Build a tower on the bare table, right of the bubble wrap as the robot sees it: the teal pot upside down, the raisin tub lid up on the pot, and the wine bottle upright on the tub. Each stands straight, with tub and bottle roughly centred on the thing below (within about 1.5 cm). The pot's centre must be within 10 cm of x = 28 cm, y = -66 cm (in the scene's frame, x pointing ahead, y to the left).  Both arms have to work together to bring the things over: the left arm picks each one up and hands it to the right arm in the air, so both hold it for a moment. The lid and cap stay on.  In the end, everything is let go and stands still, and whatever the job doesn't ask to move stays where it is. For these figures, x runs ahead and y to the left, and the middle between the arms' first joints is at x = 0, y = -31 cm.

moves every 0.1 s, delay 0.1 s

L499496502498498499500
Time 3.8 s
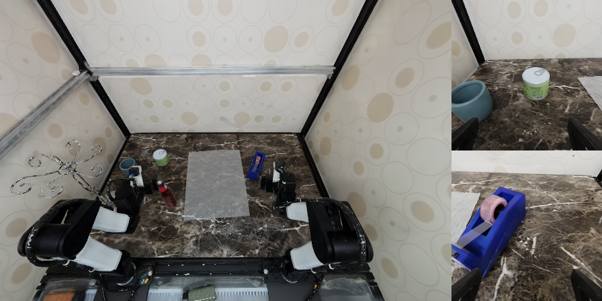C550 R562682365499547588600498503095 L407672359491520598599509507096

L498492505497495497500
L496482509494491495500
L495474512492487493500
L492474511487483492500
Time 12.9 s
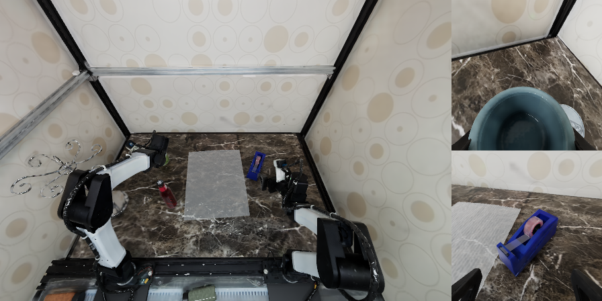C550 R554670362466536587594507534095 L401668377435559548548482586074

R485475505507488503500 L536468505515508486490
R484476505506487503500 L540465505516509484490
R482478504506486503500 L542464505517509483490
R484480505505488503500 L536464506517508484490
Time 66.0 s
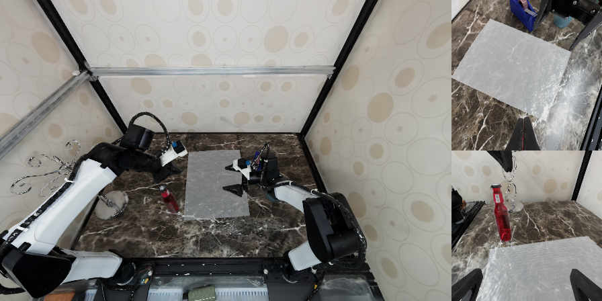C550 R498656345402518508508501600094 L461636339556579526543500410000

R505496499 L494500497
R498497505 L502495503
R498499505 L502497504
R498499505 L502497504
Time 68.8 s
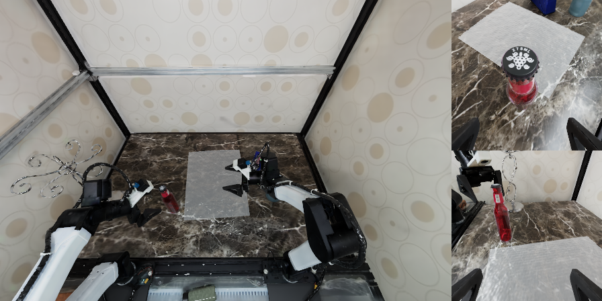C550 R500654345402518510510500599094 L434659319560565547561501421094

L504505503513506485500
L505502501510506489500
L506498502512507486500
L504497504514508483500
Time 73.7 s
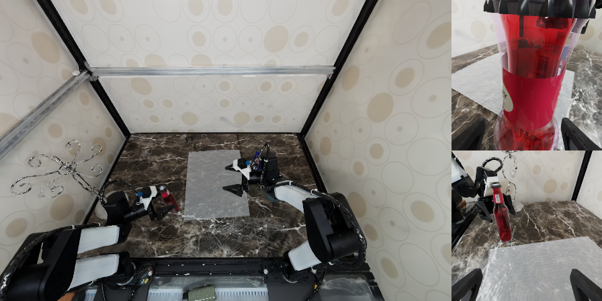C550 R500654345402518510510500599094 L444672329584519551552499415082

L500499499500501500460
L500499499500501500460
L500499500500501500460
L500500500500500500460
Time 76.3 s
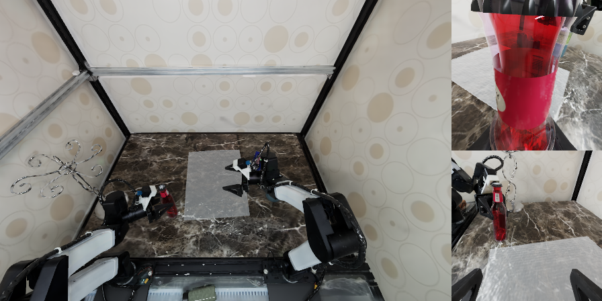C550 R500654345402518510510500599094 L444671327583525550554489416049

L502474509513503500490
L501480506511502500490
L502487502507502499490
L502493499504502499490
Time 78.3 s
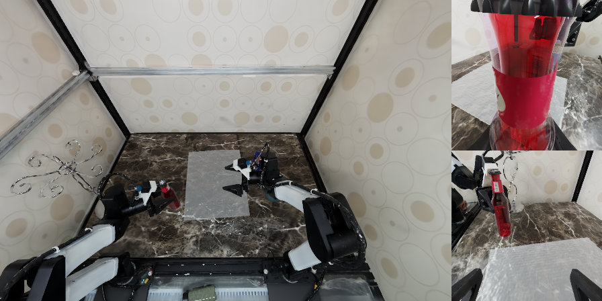C550 R500654345402517509509500600094 L448662330587519545546499411049

R490479503500495505500 L529478515499511501490
R491480503500495504500 L523485512498508501490
R492483502500495504500 L523485512497507502490
R492484502499495504500 L526484512497508502490
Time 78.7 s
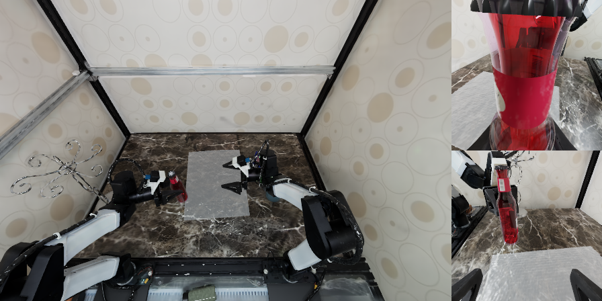C550 R498650345401513505505499600094 L458654334592518533534500406049

R492486501499496503500 L524486511497508502490
R492486502499497503500 L526483513498508502490
R493486502499497503500 L527483512498508502490
R494487503499497502500 L524486510499507501490
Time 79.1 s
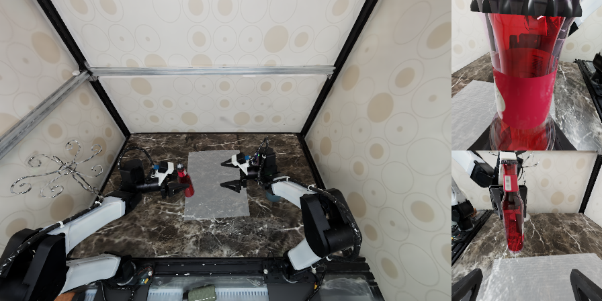C550 R496647345400510501501500600094 L467647338596519522523498403049

R495490503 L527483510500509501490
R496492502 L526484509499509501490
R497496501 L525484510499508501490
R497497500 L523485506500508501490
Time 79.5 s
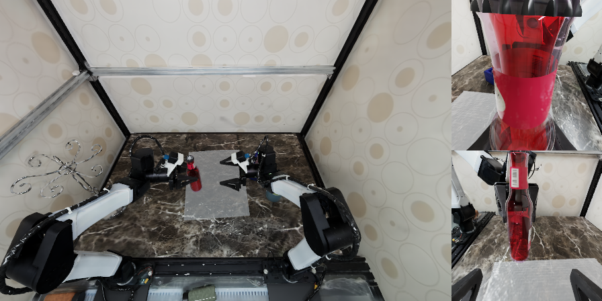C550 R496645345400508499499498600094 L476641342597520514515498401049

R497497501 L519488503500507501490
R497497501 L516490502499507501490
R498498501 L513492502499506500490
L510494501500505500490
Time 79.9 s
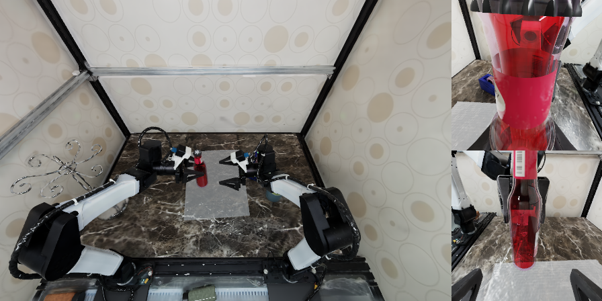C550 R495644346400508498498499600094 L481638343598520509510498400049

L509495500500504500490
L509494499500504500490
L509493500501505500490
L509492501501505500490
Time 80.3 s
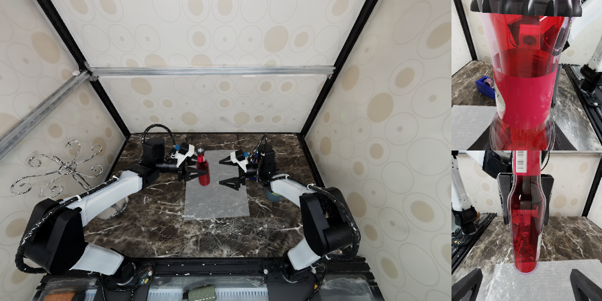C550 R495645346400508498498501600094 L484636344598520506507497400049

L509493501501504500490
L506495499501503500490
L504497497
L502498498
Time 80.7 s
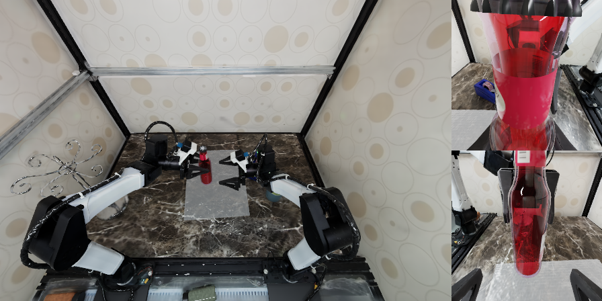C550 R495645345400508498498501600094 L486635345598520504505497400049

L502498499
L502497499
L502497499
L502497499
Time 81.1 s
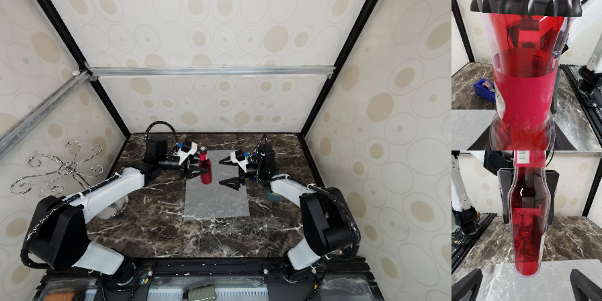C550 R495645345400508498498501600094 L486635345598521504505497400049

L501498499
L501500499
hold
hold
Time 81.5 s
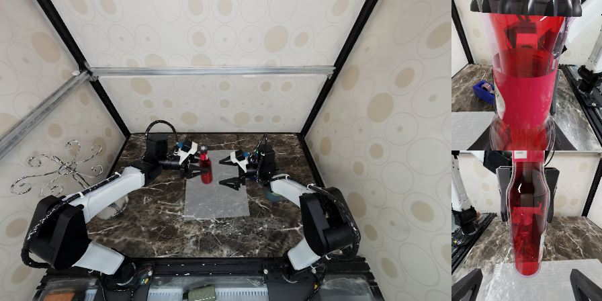C550 R495645346400509498498501600094 L486635344598520503503498400049

hold
hold
hold
R492501500501500500486
R484501500501500501486
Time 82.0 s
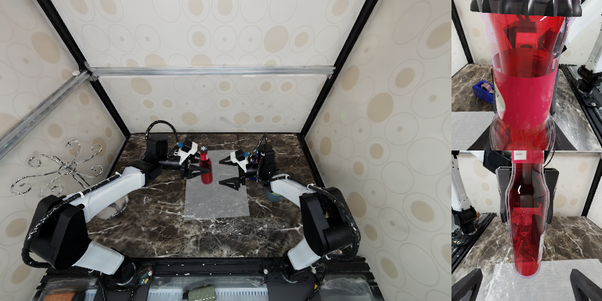C550 R495645346400509499499501600091 L486635344598520503503498400049

R476501500501500501492
R475500502
R478498503
R482496505501503501500
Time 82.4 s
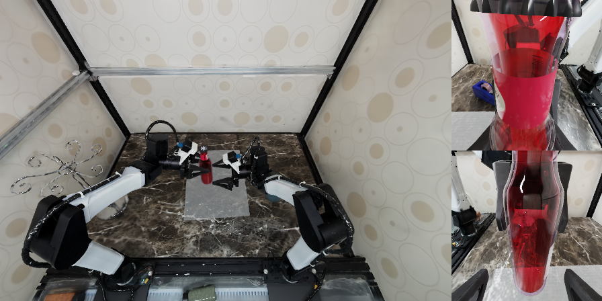C550 R487647344400509496496501600081 L486635344598520503503498400049

R486494506502503501500
R489494506502502502500
R490495505
R491496504
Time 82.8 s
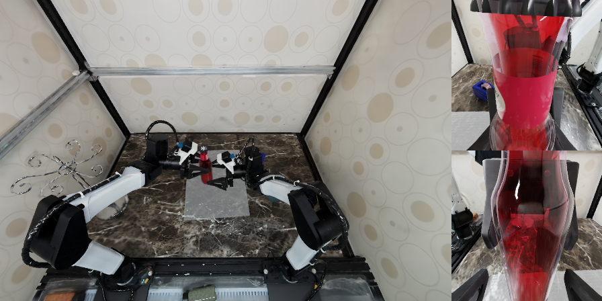C550 R482646345400509497497501600081 L486635344598520503503498400049

R491496503
R491495503
R493495503
R496495503
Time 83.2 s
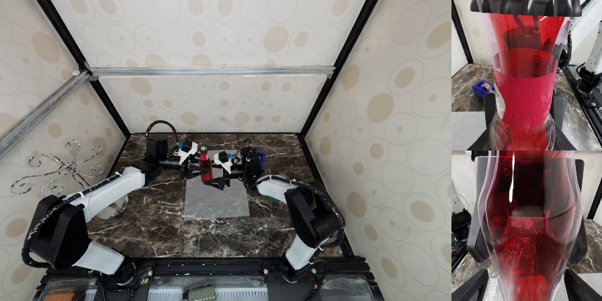C550 R480647345400508497498501600081 L486635344598520503503498400049

R498495503
R499496503
R499496503
R500496502
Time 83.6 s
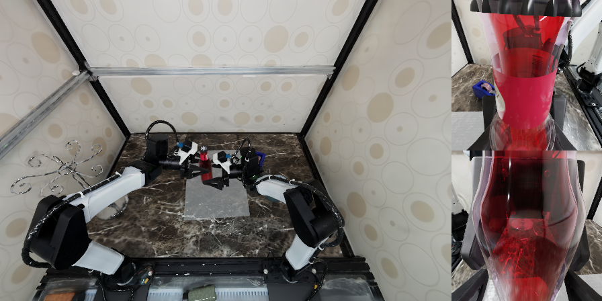C550 R479646345400508498498501600081 L486635344598520503503498400049

R500496502
R500498501
hold
hold
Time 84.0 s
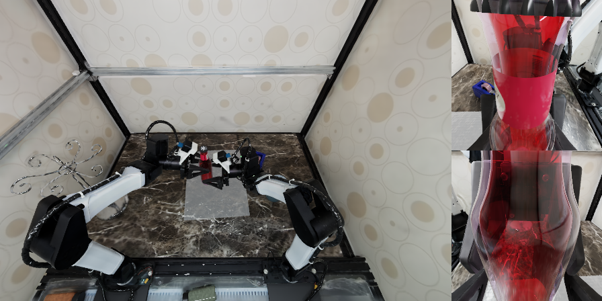C550 R479646346400507498498500600081 L486635344598520503503498400049

hold
hold
R500500500500501500460
R500500500500501500460
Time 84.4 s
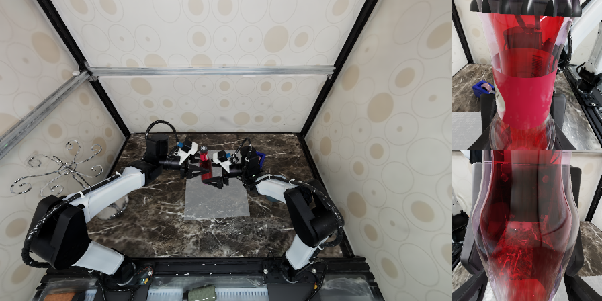C550 R479645346400507498498499600072 L486635344598520503503498400049

R500500500500500500460
R500500500500500500460
R500500500500500500460
R500500500500500500460
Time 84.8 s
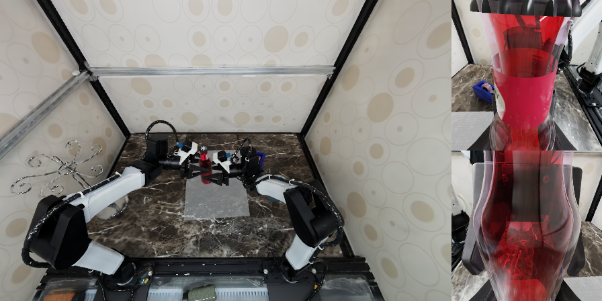C550 R479645346400507498498500600049 L486635344598520503503498400049

hold
hold
L500500499500500500540
L500500499500500500540
L499501499499500500540
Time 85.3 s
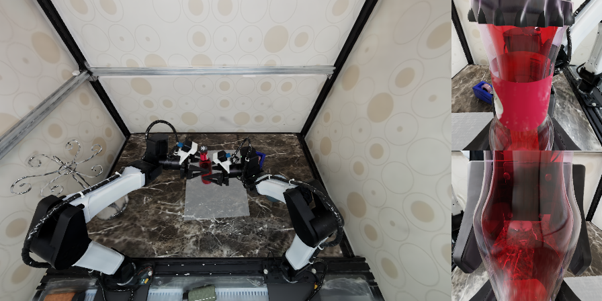C550 R479648346400509499500502600049 L487632345598518502501502400086

R501492498503499501490 L498511499495499502509
R509486497505498503490 L494515499493498503500
R517486497506498503490 L490514500493498504500
R531485497506499503490 L485513499493498503500
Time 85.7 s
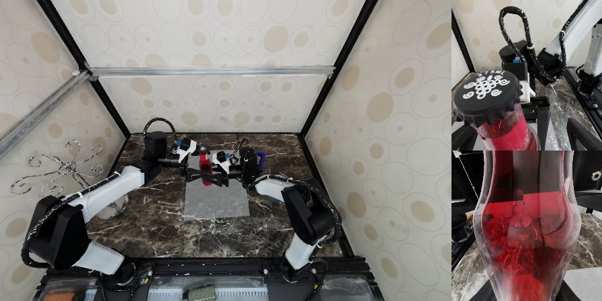C550 R479650347401511500500505600049 L487631344599517501500504400094

R543483497506501503490 L480511499494498503500
R540480496507500504490 L481509499495498503500
R539477494508503503490 L480510497496499503500
R539478492507505503490 L479510496495499503500
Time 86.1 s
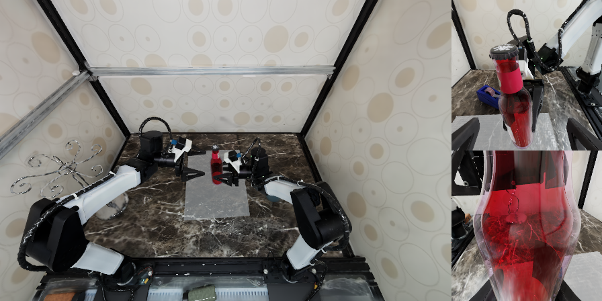C550 R492649349401510507508506600049 L482630345598517502502502400094

R543479491506508502490 L477509497496499502500
R546478495506511502490 L476507497496499502500
R546479497506513502490 L477507496496500502500
R539482497506512501490 L480507496496501502500
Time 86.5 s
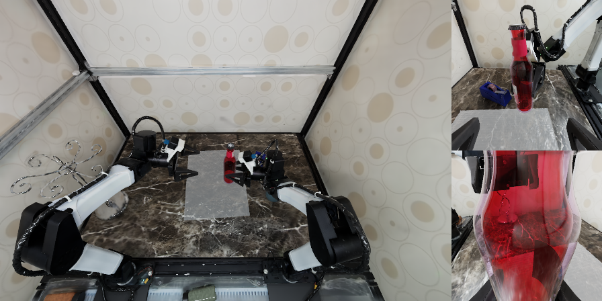C550 R507645349403509521521504598049 L475630345598518503503501400094

R538484497505514501490 L483505496496501502500
R540484499504516500490 L484504496496501502500
R536486500503515500490 L487505496496500502500
R538485502503516500490 L491507497496500501500
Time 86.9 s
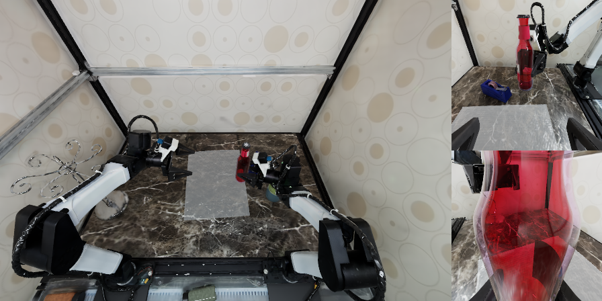C550 R519642349407508537537501593049 L471629345598518502502502400094

R539486502502517501490 L495508497496500501500
R534490500501515501490 L496507497496500501500
R537489500502517501490 L496508498496499501500
R539488501502518500490 L496507498496499501500
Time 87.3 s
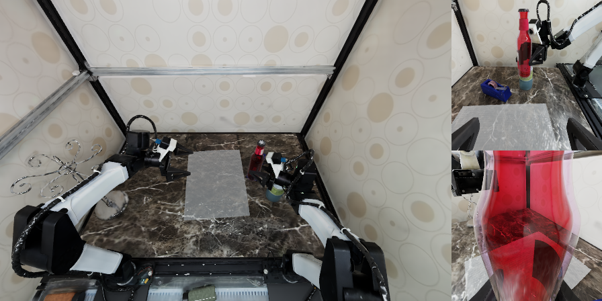C550 R531640349415508552552501585049 L470629344598518502502501400094

R534489501502516500490 L497507498496499501500
R537490501502517500490 L498506498497500501500
R539492500502518500490 L499505498
R534495500502516500490 L499504499
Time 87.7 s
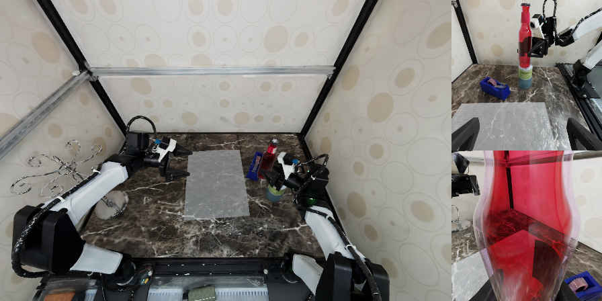C550 R541638350424508565565501576049 L470630344598519502502499400094

R537496500502517500490 L500503500
R538498500502518499490 L500502500
R532498499502515499490
R530502499502514498490
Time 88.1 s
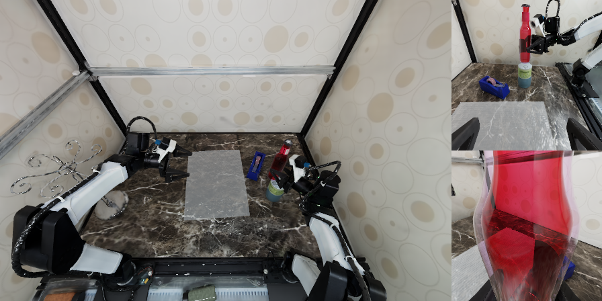C550 R555639350440509579580502560049 L469631344598519502502499400094

R524507499502512498490
R519506499502509498490
R513506499504506497490
R507503500506503496490
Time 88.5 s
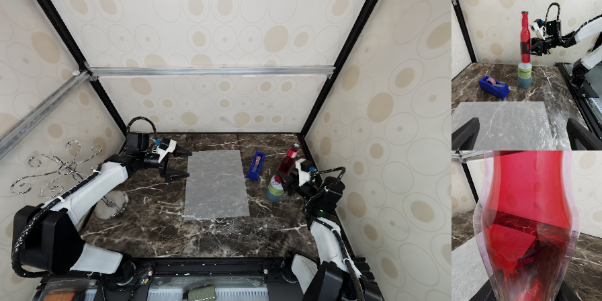C550 R561645349447512584585506553049 L469631344598519502502498400094

R505500501507502496490
R505501502507501496490
R505498503507501496490
R505495502508501495490
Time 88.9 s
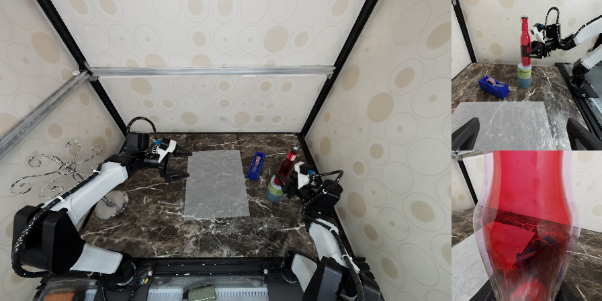C550 R561649349448512584585507552049 L469631343598519502502498400094

R504495501508501496490
R504498501507501496490
R504500501506501496490
R504502501505501497490
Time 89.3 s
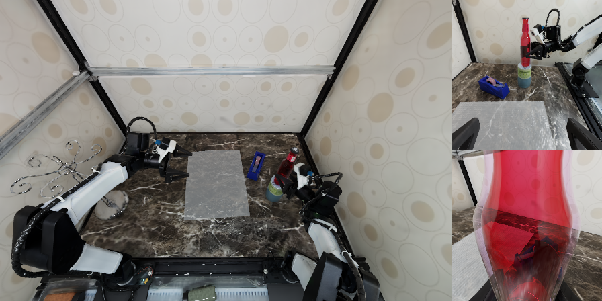C550 R561649349448510585585503552049 L469631343598519502502498400094

R504505501503501498490
R504506500503501498490
R504506500
R503506499
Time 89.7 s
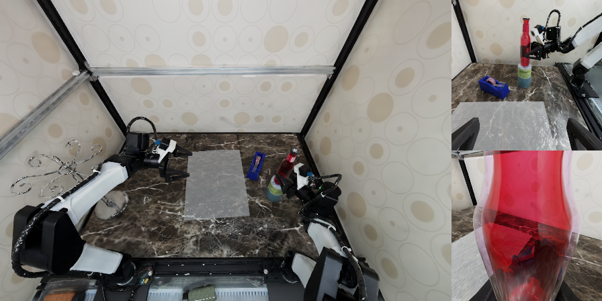C550 R561649349448508585585500552049 L469631343598519502502498400094

R503506499
R503506499
R503506499
R503506499
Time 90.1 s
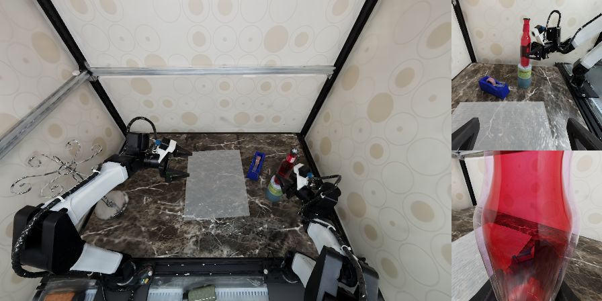C550 R561649349448508585585499552049 L469631343598519502502498400094

R503506499
R503506499
R503506500
R502506500
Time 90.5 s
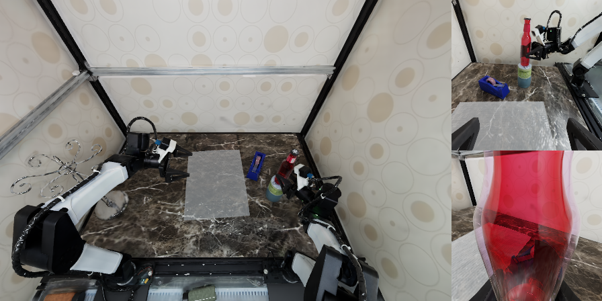C550 R562649349448507585585498552049 L469631344598519502502498400094

R501506500
R501505500
R501505500
R501505500
R501505500
R501505500
R500505500
R501505500
R501505500
R501505500
R500505500
R500505499497500501537
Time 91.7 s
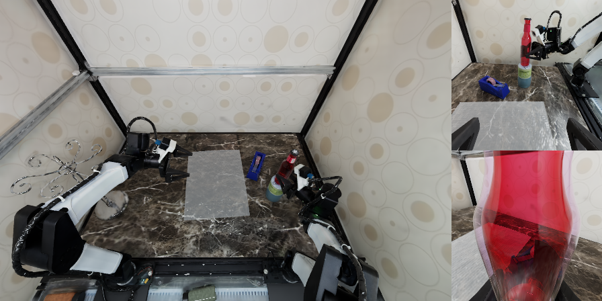C550 R562649349448507585585498553049 L469631344598519502502498400094

R501504499497500501537
R501502500498500501531
R497492500503498500500
R499485494505498499500
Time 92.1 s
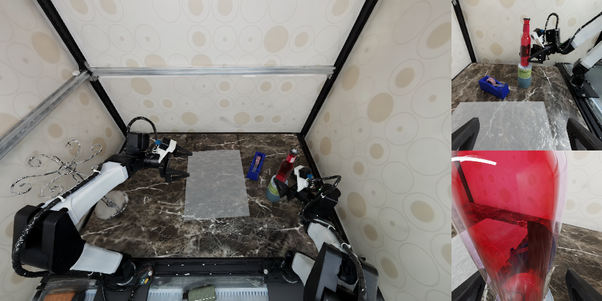C550 R563654349450512586587503550084 L469631344598519502502498400094

R503481488506498499500
R506477481506497498500
R503475478506495498500
R499478479505493499500
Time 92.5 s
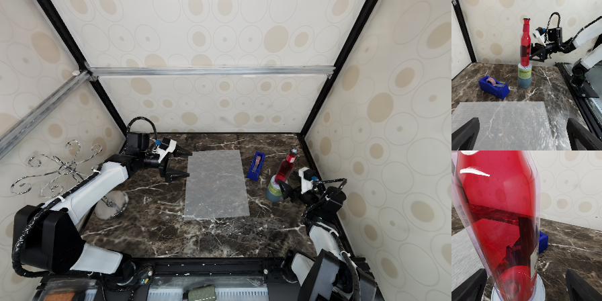C550 R568652345455512588589502545084 L469631344598519502502498400094

R497479482505492500500
R494480488505492499500
R494478490506492498500
R494475491507492497500
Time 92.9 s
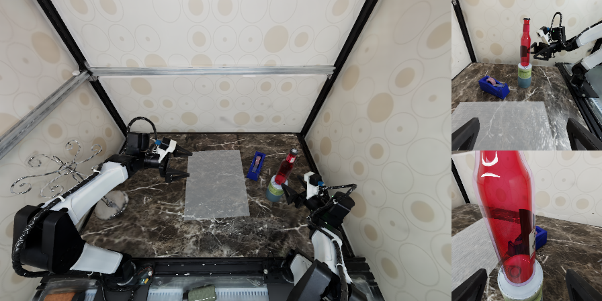C550 R570652341454513588589505546084 L469631344598519502502498400094

R496473492508493497500
R496473492508493497500
R496474492508493497500
R497473492508493497500
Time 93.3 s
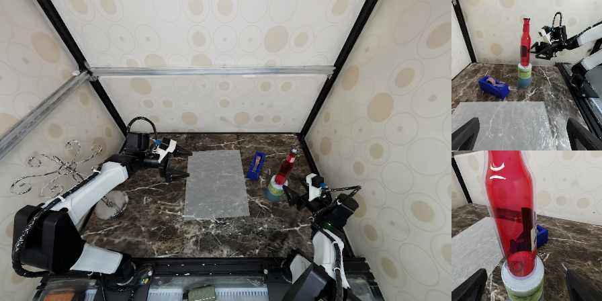C550 R571651338454513588589506546084 L469631344598519502502498400094

R495474494508493496500
R493475496508493496500
R492477497508493496500
R493477498508494497500
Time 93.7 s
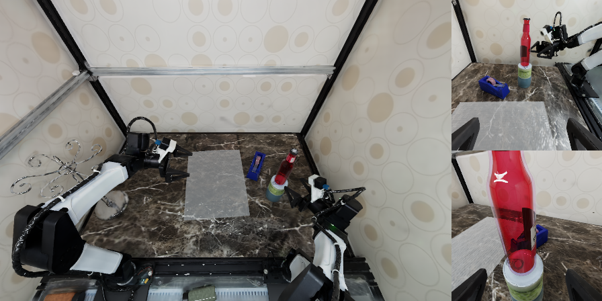C550 R571651337453513587588506547084 L469631344598519502502498400094

R494476499508494496500
R494476499508494496500
R495479500507495497500
R496487500505496498500
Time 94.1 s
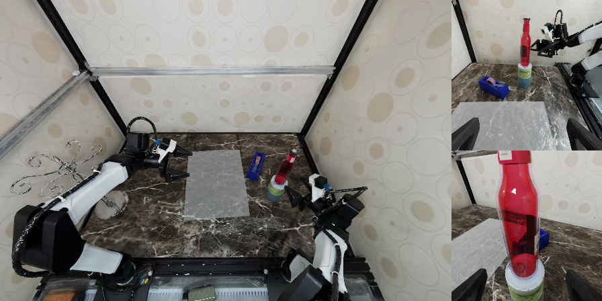C550 R571647337451510586587503549084 L469631344598519502502498400094

R497495500502498499500
R499497500
hold
hold
